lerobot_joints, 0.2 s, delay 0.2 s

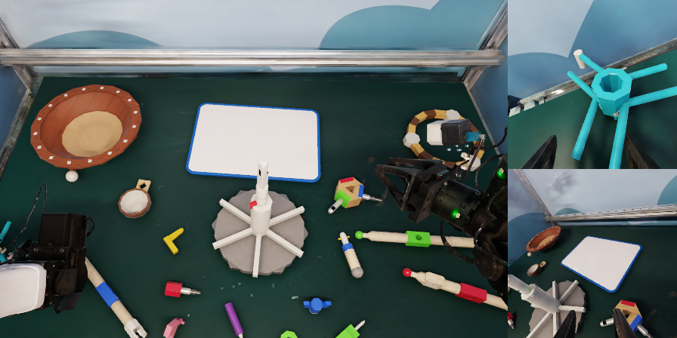R joints -5 63 31 9 -42 4, 333 -220 197, 73 61 -30, 52 -79 -32, 33. L joints 0 86 20 -4 -62 -54, 210 456 37, 16 88 -44, 94 -28 -21, 67. Camera 4 10 703, 54 -1 -84, -1 -100 1
{"right_j1.pos": -4.7, "right_j2.pos": 63.3, "right_j3.pos": 31.3, "right_j4.pos": 8.8, "right_j5.pos": -42.4, "right_j6.pos": 3.6, "right_grip.pos": 34, "left_j1.pos": 0.2, "left_j2.pos": 85.8, "left_j3.pos": 20.1, "left_j4.pos": -3.7, "left_j5.pos": -61.8, "left_j6.pos": -53.5, "left_grip.pos": 69}

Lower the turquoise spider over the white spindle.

{"right_j1.pos": -4.7, "right_j2.pos": 63.3, "right_j3.pos": 31.3, "right_j4.pos": 8.8, "right_j5.pos": -42.4, "right_j6.pos": 3.6, "right_grip.pos": 34, "left_j1.pos": 0.1, "left_j2.pos": 86.0, "left_j3.pos": 20.1, "left_j4.pos": -1.8, "left_j5.pos": -60.2, "left_j6.pos": -53.4, "left_grip.pos": 68}
